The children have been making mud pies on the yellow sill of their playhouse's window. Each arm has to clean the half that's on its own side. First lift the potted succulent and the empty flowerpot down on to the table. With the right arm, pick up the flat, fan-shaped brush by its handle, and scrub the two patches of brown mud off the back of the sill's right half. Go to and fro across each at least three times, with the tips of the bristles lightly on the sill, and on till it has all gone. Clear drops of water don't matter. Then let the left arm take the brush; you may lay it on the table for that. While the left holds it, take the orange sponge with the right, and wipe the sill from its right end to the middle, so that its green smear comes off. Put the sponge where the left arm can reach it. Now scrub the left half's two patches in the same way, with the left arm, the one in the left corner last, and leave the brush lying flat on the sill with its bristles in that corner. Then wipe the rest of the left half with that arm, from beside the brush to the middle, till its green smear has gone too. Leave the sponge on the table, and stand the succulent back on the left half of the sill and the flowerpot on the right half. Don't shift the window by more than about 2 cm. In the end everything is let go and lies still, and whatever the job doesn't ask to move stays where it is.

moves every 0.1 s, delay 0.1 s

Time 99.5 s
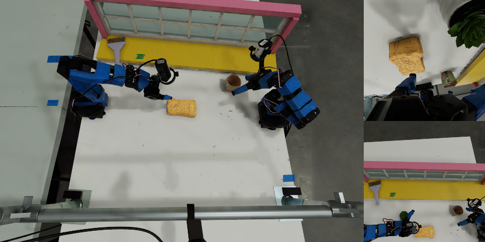C570 R561647340466582546580500560091 L493647324569573502485516402087

L500513479489498498500
L498506492
L499502497
L498502497
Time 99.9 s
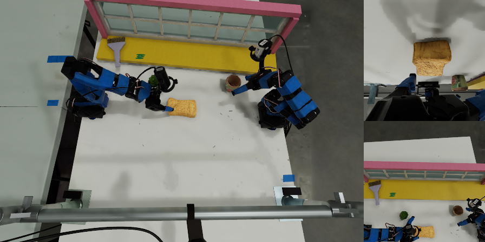C570 R561647340466582546580500560091 L495650317572569494488503401091

L498502497
L499502497
hold
hold
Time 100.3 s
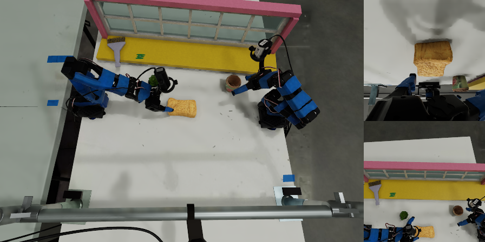C570 R561647340466582546580500560091 L494651317571570494488503401091

hold
hold
L506505498
L512510496500501499500
L518512495
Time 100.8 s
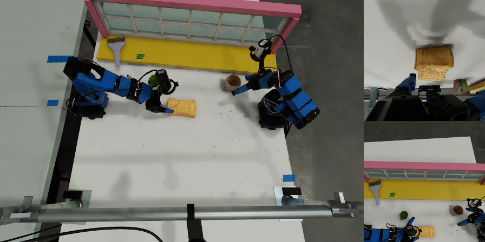C570 R561647340466582546580500560091 L495654316570571493487503401091

L520513495
L517513499500500500494
L515510503500498499494
L511504506500497499486
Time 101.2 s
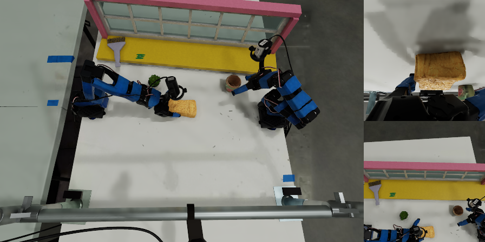C570 R561647340466582546580500560091 L501660315570571493486503401089

L508501507500497499489
L505498505500498498460
L503499505500498499460
L502498504500499499469
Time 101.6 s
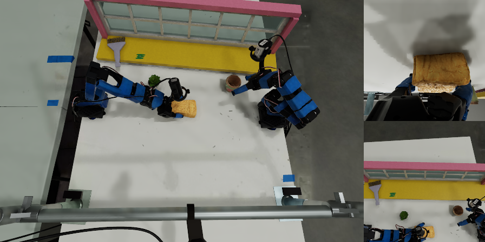C570 R561647340466582546580500560091 L503661315571570493487503401058

L502498503500499499487
L502498503500499499489
L502498502500499499489
L502499502500499500489
L501499502
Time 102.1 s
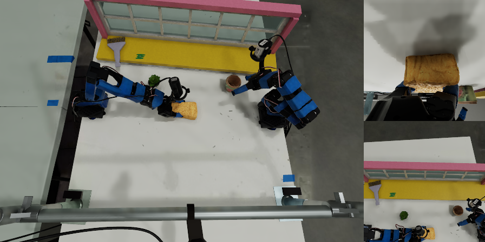C570 R561647340466582546580500560091 L504660315571570493488503401047

L501499502
hold
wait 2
L499490504500499500490
L498480508500497500490
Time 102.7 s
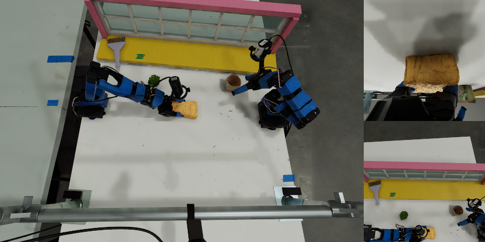C570 R561647340466582546580500560091 L504660316571570494489503401047

L496468522500492499490
L493464534500488500490
L488462547500484499490
L485462551500481499490
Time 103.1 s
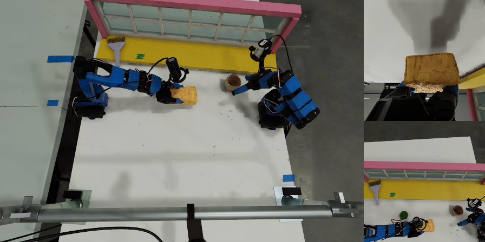C570 R561647340466582546580500560091 L502645329571570505505503400047

L479467555500479499490
L475472555501478499490
L468482553500477499490
L463490552500477500490
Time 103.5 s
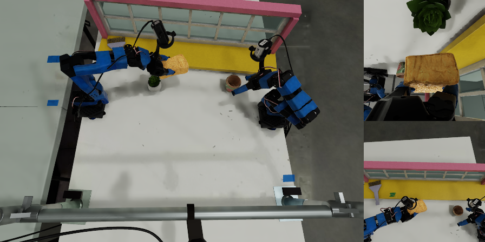C570 R561647340466582546580500560091 L494635349567570525532502405047

L457502547500476501490
L455512542500476501491
L453521536500477500491
L452527531500478501491
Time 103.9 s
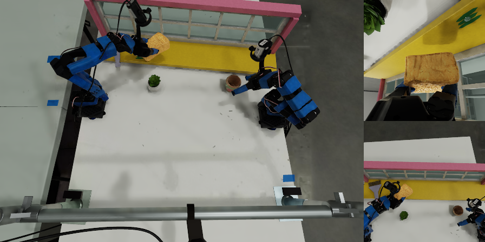C570 R561647340466582546580500560091 L477636368555569547563502422045

L457535523499481502490
L463538516499484502490
L475535507497490502490
L486528501497495502490
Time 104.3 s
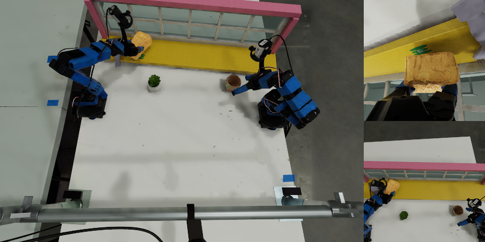C570 R561647340466582546580500560091 L462648378541568560581502442045

L495517499
L497512498
L498508498
L498507496
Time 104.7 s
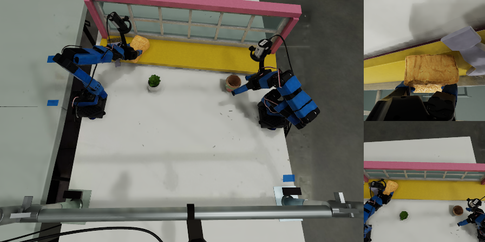C570 R561647340466582546580500560091 L460653379540568562583502445045

L497506496
L498505496
L498505497
L498506496
L498505497
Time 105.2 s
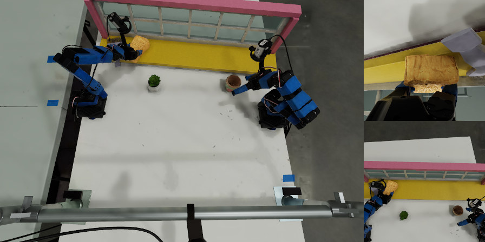C570 R561647340466582546580500560091 L460653379540568562583502445045

L498504497
L499503498
L499503498
L499502499
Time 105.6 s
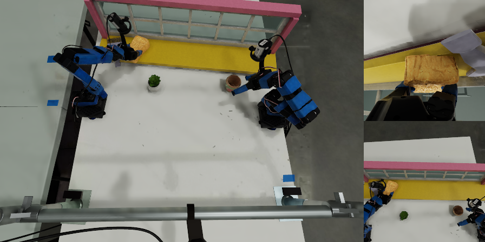C570 R561647340466582546580500560091 L460653379540568562583502445045

L499502499
hold
L510500498500504500490
L520500497500508500490
L529500498500510500490
L536500496500513500490
L538501493499513500490
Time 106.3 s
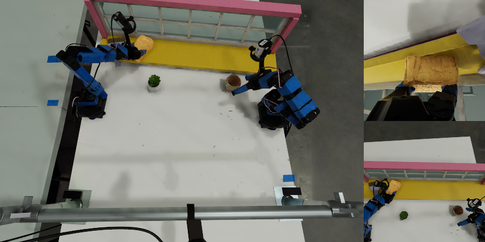C570 R561647340466582546580500560091 L466653379544567560579502439045

L540501492499513501490
L540501492500513501490
L539501491500512500490
L539501490500512500490
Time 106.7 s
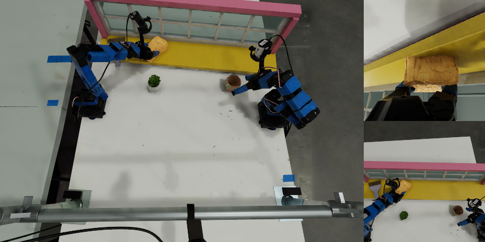C570 R561647340466582546580500560091 L479653378552568552570502428045

L539501491500511500490
L540502490499510500490
L539501490499510500490
L538502490500510500490
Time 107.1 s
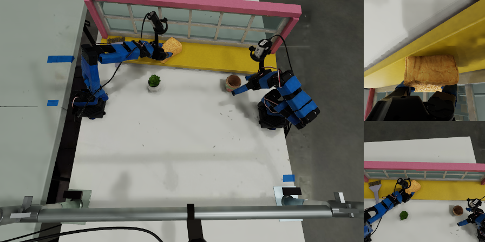C570 R561647340466582546580500560091 L493653377558568546560502420045

L538501490500509500490
L533501490500508500490
L528501490500507499490
L517501491500504499490
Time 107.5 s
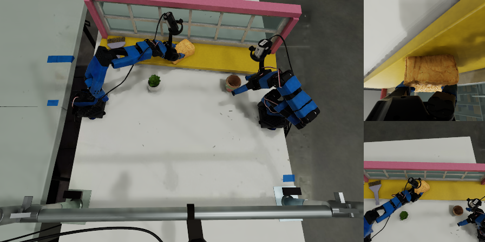C570 R561647340466582546580500560091 L505653376561568540553503415045

L509501492500503500490
L506500493
L506499494
L505499494
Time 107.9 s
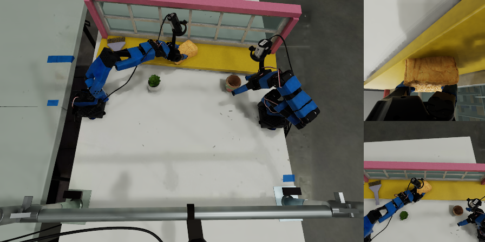C570 R561647340466582546580500560091 L506653375561569539552503415045

L505499494
L504499494
L503499496
L502500498
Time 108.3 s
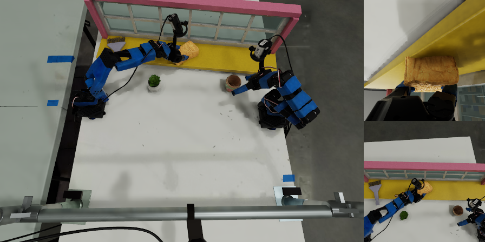C570 R561647340466582546580500560091 L507653374562568538550503414045

hold
hold
hold
L499493496500501500490
L497486492500502500490
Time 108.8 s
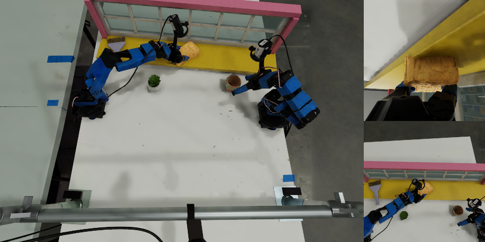C570 R561647340466582546580500560091 L508653373562568538550503413045

L500482478501506499490
L503480469501508497490
L507487456501513497490
L509493448502516496490
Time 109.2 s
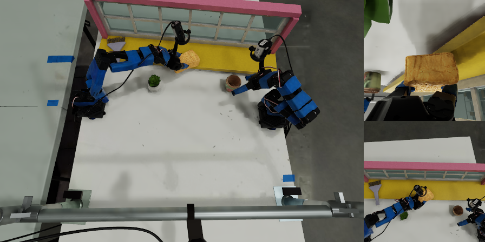C570 R561647340466582546580500560091 L507652361563573529539503408045

L507501449501516495490
L503510453501514497490
L500514469500510498490
L500514481500506497490
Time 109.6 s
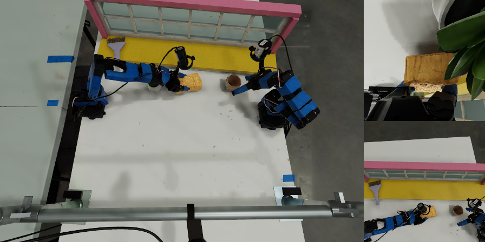C570 R561647340466582546580500560091 L509657340568572514517503401045

L501508494500502497490
L502503500
L502498503
L502497503
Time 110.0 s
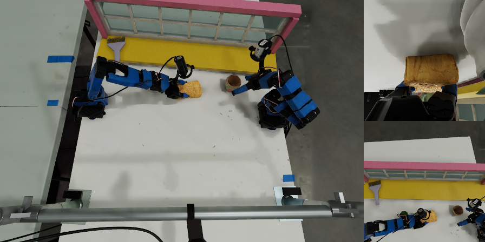C570 R561647340466582546580500560091 L509661336570571511512503401045

L502496503
L502496503
L502496503
L502496503
L502496503
L501496503
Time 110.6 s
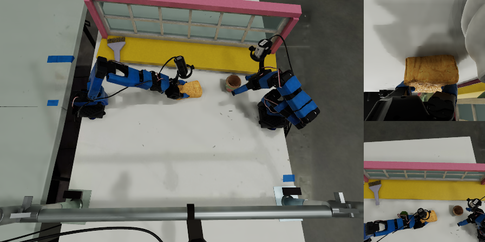C570 R561647340466582546580500560091 L509661336570571511512503401045

L501497502
L501498502
L501498501
hold
L500499501500500500531
L501498501500500499531
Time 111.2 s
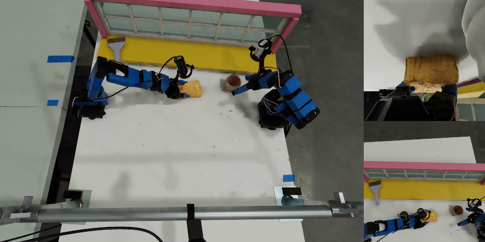C570 R561647340466582546580500560091 L509661336570570511513503401049

L500499500500500500523
L500500500500500500506
hold
hold
